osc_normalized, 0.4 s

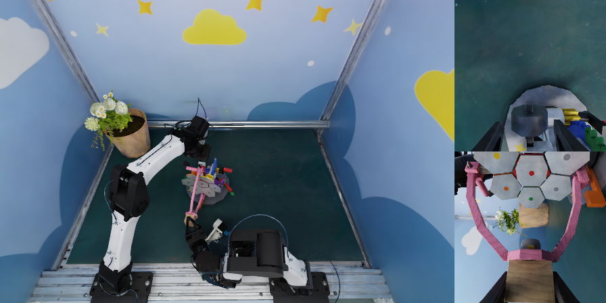R 178 78 117, 90 44 -1, -1 0 -100, 38. L 477 58 142, 44 -10 -89, -23 -97 0, 54. Camera -122 -54 889, 63 0 -77, 0 -100 0

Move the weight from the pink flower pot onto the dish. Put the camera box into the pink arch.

[-0.005, 0.004, -0.036, -0.242, 0.056, 0.024, 1.00, 0.023, 0.167, 0.276, -0.188, -0.053, -0.009, -0.14]
